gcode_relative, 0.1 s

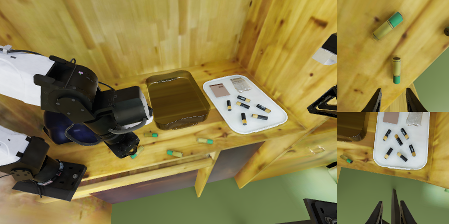R 177 -269 197, 43 25 -87, 50 -87 0, 26. L 96 174 54, 11 -5 -99, -55 -83 -2, 37. Camera -77 -5 439, 64 17 -75, 17 -98 -7

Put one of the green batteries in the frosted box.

T1 G91 G1 X0.0 Y0.0 Z0.0 A0.0 B0.0 C0.0 S26.5
T2 G91 G1 X1.0 Y-1.2 Z-4.5 A-0.2 B0.0 C-0.1 S35.6
